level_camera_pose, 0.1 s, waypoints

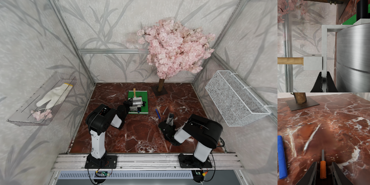R 247 780 348, 25 43 87, 96 0 -28, 25. L -65 683 489, 35 7 93, 1 100 -9, 8. Camera 797, 0 77 64, 100 0 0
R562695337525543587596500472025 L484671372535507593501600491008

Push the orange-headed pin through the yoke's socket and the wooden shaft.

R561696337524543587597500474026 L484671372535507593502600491000
